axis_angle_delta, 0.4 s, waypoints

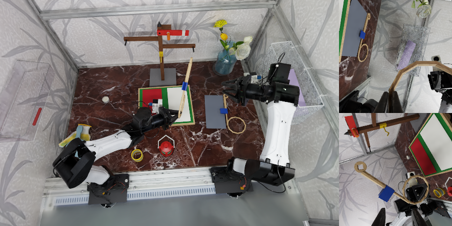R 274 -238 374, 51 76 -41, -43 -19 -88, 35. L 252 -58 221, 36 -92 -16, 21 -8 97, 7. Camera -135 4 987, 45 -2 -89, -7 -100 -1

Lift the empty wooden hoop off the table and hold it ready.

right position: 0.5 3.0 -0.7; rotation: 0.84 0.43 0.35 12.1; gripper: 3.4
left position: 1.9 -6.1 4.3; rotation: -0.90 -0.42 -0.09 17.0; gripper: 0.0
